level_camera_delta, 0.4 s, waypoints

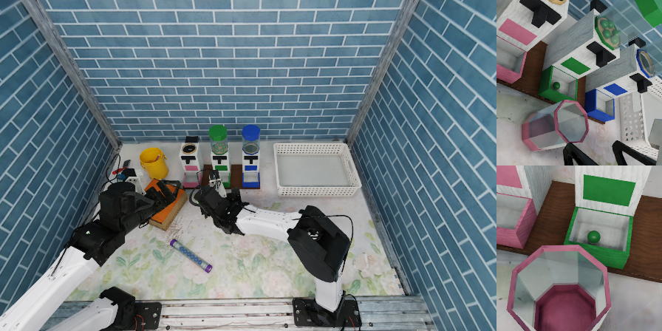R -104 741 476, -17 57 80, 97 -3 22, 92. L -244 620 410, 35 44 83, 72 -69 7, 91. Camera 867, 0 77 64, 100 0 0

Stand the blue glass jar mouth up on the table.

R560426562503527497501 L500500500500500500501
